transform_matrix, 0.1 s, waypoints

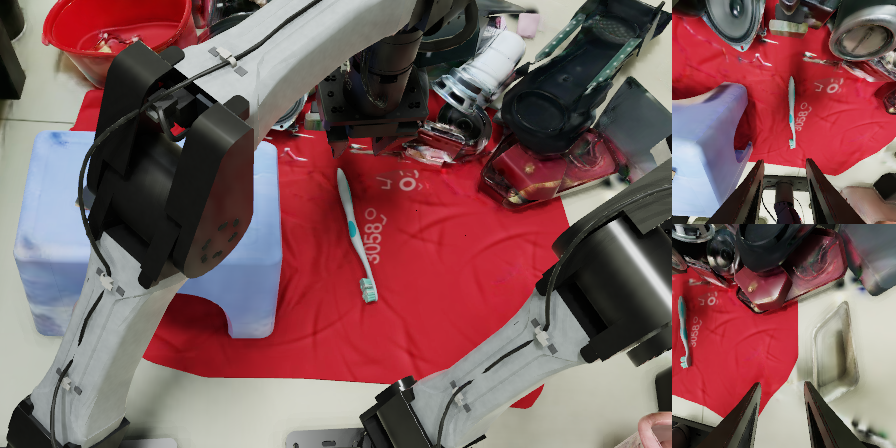R 208 -449 115, 44 21 -87, 1 -97 -23, 45. L 296 -133 164, 2 0 -100, 10 -100 0, 44. Camera -117 -3 711, 50 -15 -85, -8 -99 13
right matrix: 0.898 0.010 0.440 0.208 -0.092 -0.973 0.210 -0.449 0.431 -0.229 -0.873 0.115; gripper: 0.045
left matrix: 0.995 0.099 0.021 0.296 0.099 -0.995 -0.001 -0.133 0.021 0.003 -1.000 0.164; gripper: 0.044

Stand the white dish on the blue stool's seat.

right matrix: 0.879 0.023 0.477 0.201 -0.069 -0.982 0.175 -0.503 0.473 -0.187 -0.861 0.092; gripper: 0.036
left matrix: 0.993 0.113 -0.025 0.297 0.113 -0.994 0.001 -0.144 -0.024 -0.004 -1.000 0.105
